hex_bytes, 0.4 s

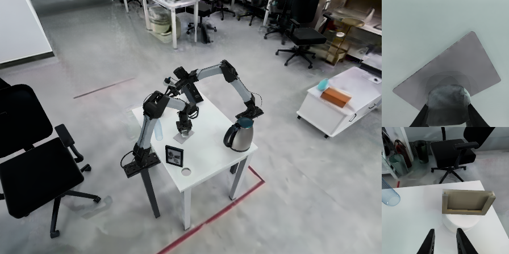R -169 927 1180, -78 52 -35, -41 0 91, 28. L -39 1074 960, 0 100 1, 98 0 22, 44. Camera 1116, 0 73 69, 100 -1 0

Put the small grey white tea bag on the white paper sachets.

7F47FE8028037FB807B348587DF8D37FF7F87ECA74
